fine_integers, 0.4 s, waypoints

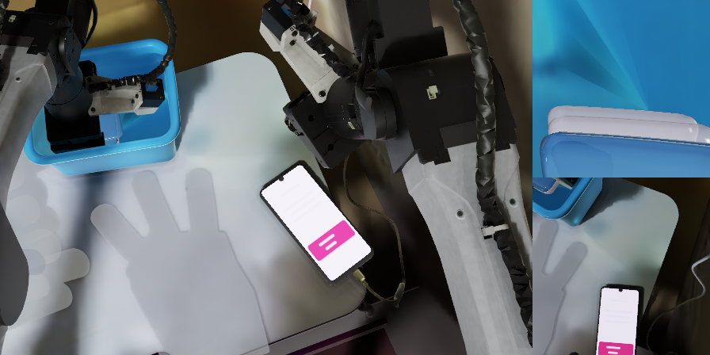R 306 -201 263, 47 22 -86, 44 -90 1, 45. L 472 49 30, 9 0 -100, -99 9 -9, 69. Camera 22 -67 878, 34 -11 -93, -27 -96 1
30633,-20110,26289,-28450,-6578,-7941,4460,47232,4929,3035,-20729,22723,-924,6911

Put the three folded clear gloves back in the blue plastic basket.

30644,-20105,26290,-28447,-6579,-7951,4488,47246,4885,8963,-20405,22365,-1680,6846
